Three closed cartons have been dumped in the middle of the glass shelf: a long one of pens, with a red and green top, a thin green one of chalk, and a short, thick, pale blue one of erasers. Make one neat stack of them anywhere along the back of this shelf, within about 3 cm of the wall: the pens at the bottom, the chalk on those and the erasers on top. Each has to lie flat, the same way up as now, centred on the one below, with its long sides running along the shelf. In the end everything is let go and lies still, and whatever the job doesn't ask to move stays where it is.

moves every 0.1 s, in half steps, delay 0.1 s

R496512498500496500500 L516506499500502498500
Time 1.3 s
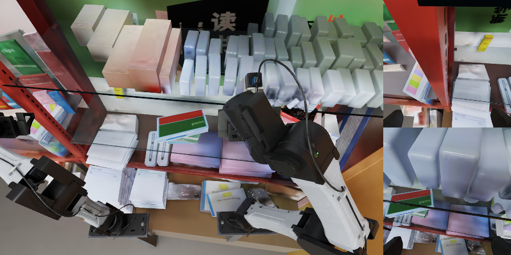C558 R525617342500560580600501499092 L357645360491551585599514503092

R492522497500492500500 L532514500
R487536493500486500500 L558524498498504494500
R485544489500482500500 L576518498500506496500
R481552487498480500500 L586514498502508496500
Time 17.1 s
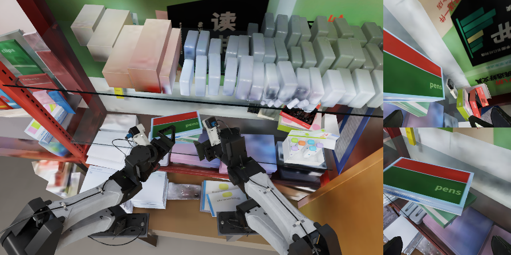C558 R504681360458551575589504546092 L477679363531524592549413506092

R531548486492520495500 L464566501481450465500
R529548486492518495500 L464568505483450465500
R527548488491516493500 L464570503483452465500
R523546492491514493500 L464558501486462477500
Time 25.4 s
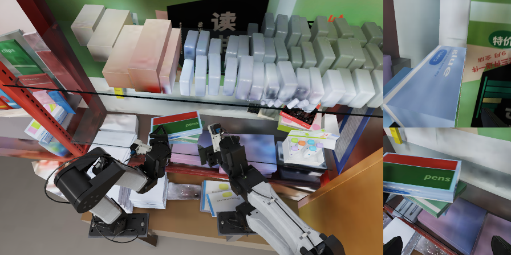C558 R508684357466551579593505537092 L468697376497532595503405533054

R516536495493506492500 L498496500500500498460
R516536495493506492500 L498494500502498498460
R516538497493506492500 L498492500502498498462
R516538497493506492500 L498494500502498498462
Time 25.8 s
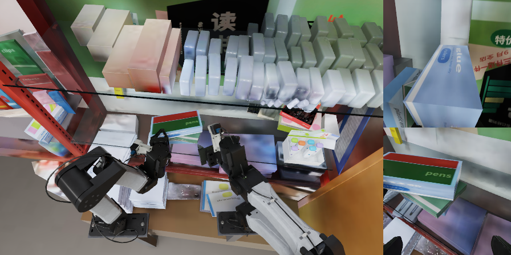C558 R508684357466551579593505537092 L468697376498533594503406533039

R516538495493506492500 L498492500502498498462
R516536495493506492500 L496488502
R516538497493506492500 L494480504504498496490
R516538497493506492500 L494468506506498494490
R516538495493506492500 L494458506509496491490
R516536495493506492500 L494454506509496491490
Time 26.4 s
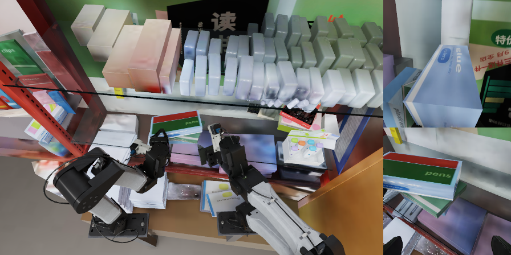C558 R508684357466551579593505537092 L468697376498534594504406534039

R516538497493506492500 L495450508511496491490
R516538497493506492500 L497448508511494491490
R516538495493506492500 L499448510513494489490
R516536495493506492500 L499430512517492483490
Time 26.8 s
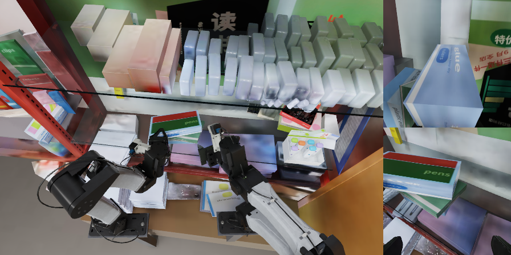C558 R508684357466551579593505537092 L467696376498534594505406535038

R516536497493506492500 L499412516520492478490
R516538497493506492500 L499406514522492478490
R516538497493506492500 L501408514520492478464
R516536495493506492500 L501416516520492478464
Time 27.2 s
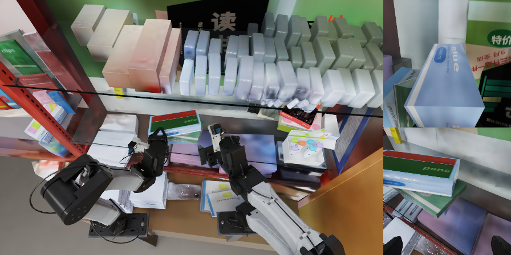C558 R508684357466551579593505537092 L467693375498535594505406535037

R516536495493506492500 L503420516520492478464
R516536497493506492500 L503426516520492478490
R516538497493506492500 L501428516520492478490
R516536497493506492500 L501428514520492478490
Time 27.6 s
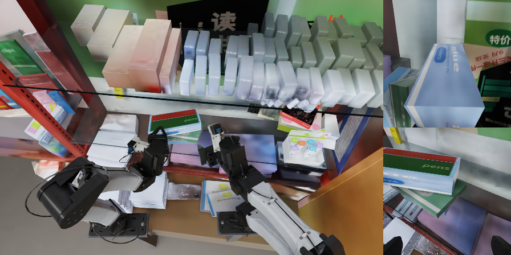C558 R508684357466551579593505537092 L467692375498535594505406535037

R516536495493506492500 L501428514520492478490
R516536497493506492500 L501428514520492478490
R516536497493506492500 L501428514520492478490
R516536495493506492500 L501428514520492478490
R516536495493506492500 L501436514519492481490
R516536497493506492500 L499460510513494485490
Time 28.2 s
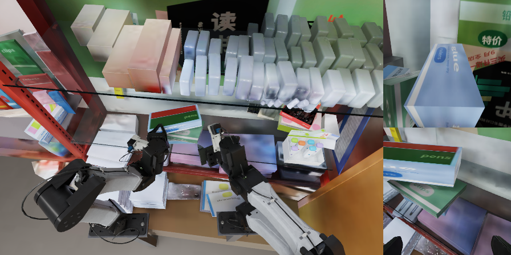C558 R508684357466551579593505537092 L468684377498528596498404528037

R516538497493506492500 L498486504506496494490
R516536497493506492500
R516536495493506492500
R516536497493506492500
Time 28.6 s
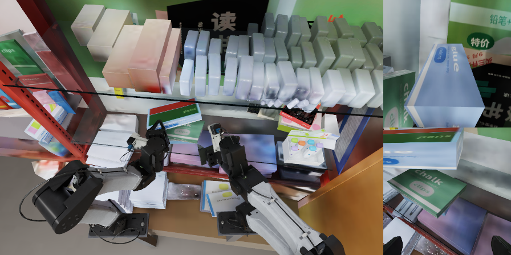C558 R508684357466551579593505537092 L467682378497526597495403526037

R516536497493506492500
R516536497493506492500
R516536495493506492500
R516536495493506492500 L500504500
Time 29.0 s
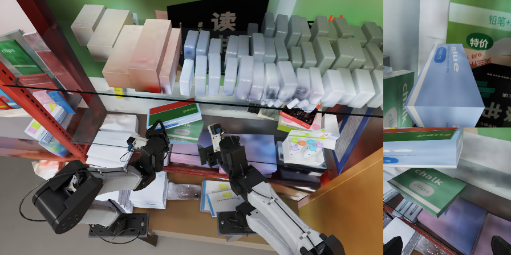C558 R508684357466551579593505537092 L467682378497525597494403525037

R516536497493506492500 L500504500
R516538497493506492500 L500504498
R516536497493506492500 L500504498
R516536495493506492500 L500504500
R516536495493506492500 L500504500
R516536497493506492500 L500504500
R516538497493506492500 L493504511498504500490
R516538497493506492500 L484506521496506502490
R516536495493506492500 L473508538494510502490
R516536495493506492500 L474510548492518505490
R516536497493506492500 L474514558488526507490
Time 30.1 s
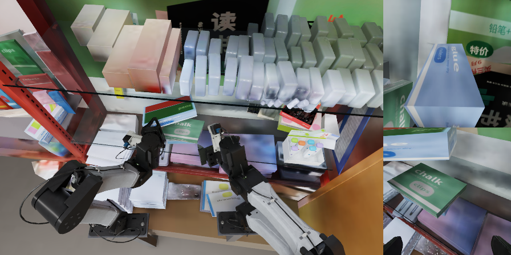C558 R508684357466551579593505537092 L460682383496527596493404527037

R516538497493506492500 L479518564487532509490
R516536497493506492500 L494518551488532507490
R516536495493506492500 L498518550488536507490
R516536495493506492500 L494520555488538507490
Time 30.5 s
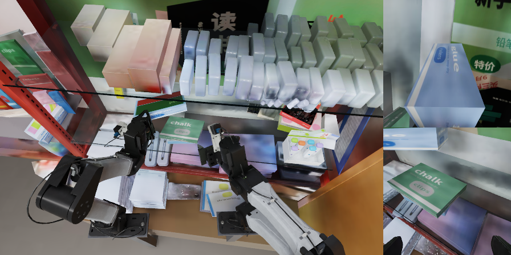C558 R508684357466551579593505537092 L452685393501533594496406533036

R516536497493506492500 L490518557488536507490
R516538497493506492500 L486518557488536507490
R516536497493506492500 L486520559490536507490
R516536495493506492500 L490520555492536505490
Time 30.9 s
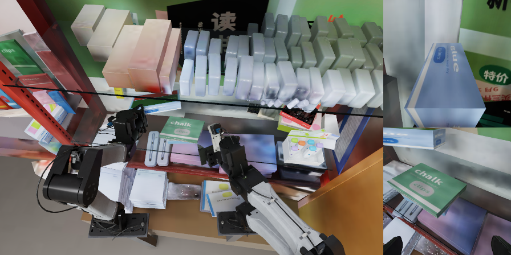C558 R508684357466551579593505537092 L444689403508540591501408540036

R516536497493506492500 L488524555490536505490
R516536497493506492500 L488530553490536505490
R516536497493506492500 L490528551492536505490
R516536497493506492500 L492532547494534504490
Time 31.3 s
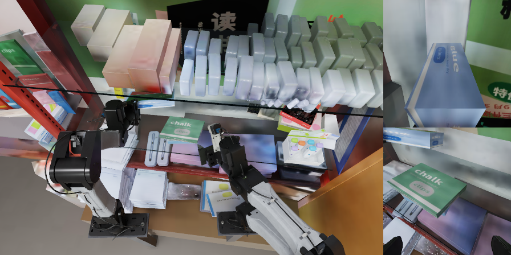C558 R508684357466551579593505537092 L437694413515545588506411545036

R516536495493506492500 L497532540494532502490
R516536495493506492500 L500534532494530502490
R516536497493506492500 L511522515496526500490
R516536497493506492500 L513520511498524500490
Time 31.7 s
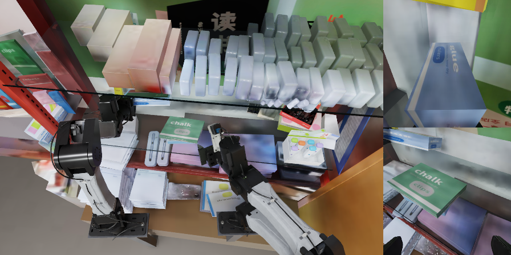C558 R508684357466551579593505537092 L432699419519549585511413547036

R516536497493506492500 L513520511498522498490
R516536497493506492500 L511522513498520498490
R516536495493506492500 L509524507496518498490
R516534497493506492500 L512520503496518498490
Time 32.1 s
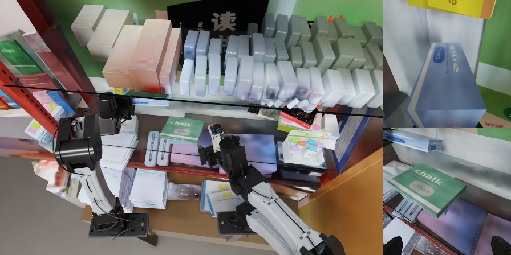C558 R508684357466551579593505537092 L431702422521549585513413547036

R516536497493506492500 L514518503498518498490
R516536497493506492500 L514514505498518496490
R516534497494506494500 L512516505498518496490
R516534495493506492500 L512516503498518496490
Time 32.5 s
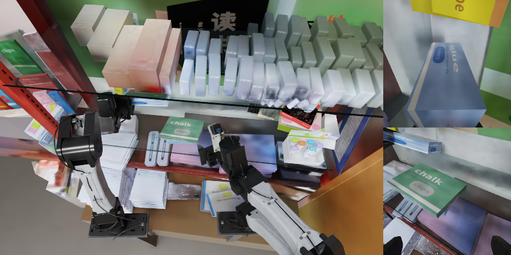C558 R508684357466551579593505537092 L430703424522550584513413548036

R516536495493506492500 L514514499498518498490
R516536497493506492500 L520510495498518496490
R516536497493506492500 L522508494498516496490
R516536497493506492500 L522506494498516496490
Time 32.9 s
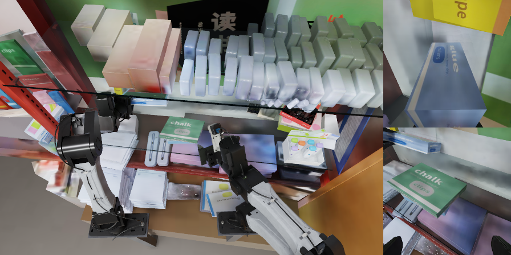C558 R508684357466551579593505537092 L429704424523550584514413548036

R516536497493506492500 L522508494498516496490
R516536497493506492500 L521508492498516496490
R516534497493506492500 L521508492498516496490
R516534497493506492500 L521508492498516496490
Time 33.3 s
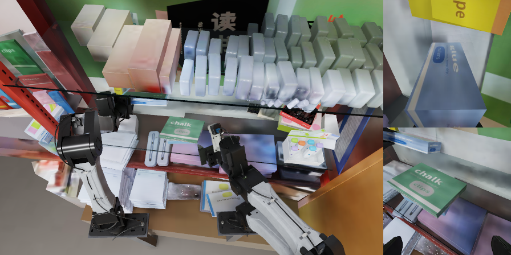C558 R508685357466552579593505536092 L429704424523550584514413548036

R514528497496506494500 L521508492498516496490
R512526497496506494500 L521508492498516496490
R512526497496506494500 L521508492498516496490
R512524497496504496500 L519508493498514496490
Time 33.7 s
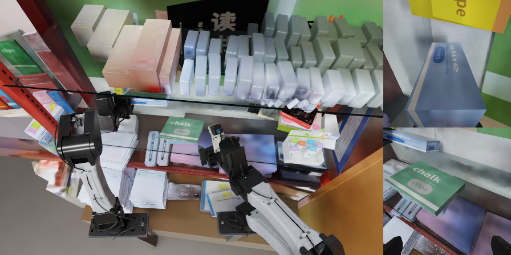C558 R508685357467552579593504536092 L430704424525550583515413548036

R510524497496504496500 L516504495500510496490
R510524497496504496500 L510500497500506498490
R510526497496504496500 L506500498
R510524497496504496500 L506500498
